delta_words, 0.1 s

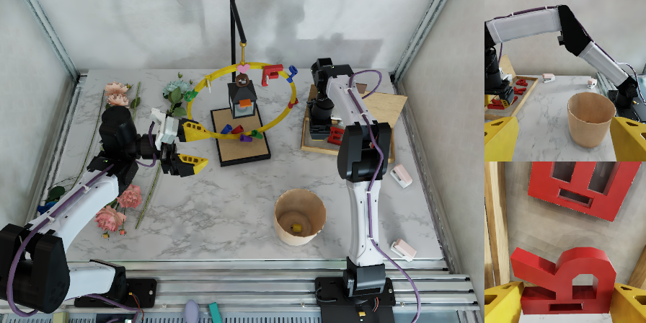R 239 904 649, -1 100 5, -1 5 -100, 57. L -79 654 412, 100 1 -2, -2 -3 -100, 63. Camera 950, 1 87 50, 100 -1 0

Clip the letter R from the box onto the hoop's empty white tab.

R right 11 up 103 near 5 tipaway 14 ccw 19 tipright 5 close 41 L right 1 up 2 away 1 tipaway 0 open 1
